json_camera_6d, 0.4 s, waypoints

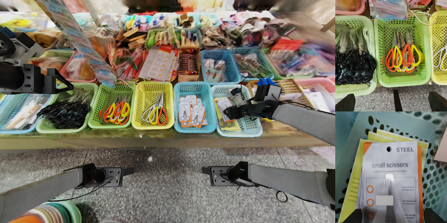R 367 -10 576, -7 -4 100, 93 -35 5, 75. L -363 -80 323, 2 -1 100, 100 0 -2, 92. Camera 575, -1 -46 -89
{"right": {"position": [0.367, -0.010, 0.576], "rotation": [-0.351, -0.934, -0.061, 0.934, -0.354, 0.048], "gripper": 0.075}, "left": {"position": [-0.363, -0.080, 0.323], "rotation": [-0.002, -1.000, -0.006, 1.000, -0.002, -0.025], "gripper": 0.092}}

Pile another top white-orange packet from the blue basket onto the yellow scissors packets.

{"right": {"position": [0.358, -0.028, 0.539], "rotation": [-0.337, -0.933, -0.127, 0.941, -0.337, -0.015], "gripper": 0.075}, "left": {"position": [-0.363, -0.080, 0.323], "rotation": [-0.002, -1.000, -0.007, 1.000, -0.002, -0.025], "gripper": 0.092}}
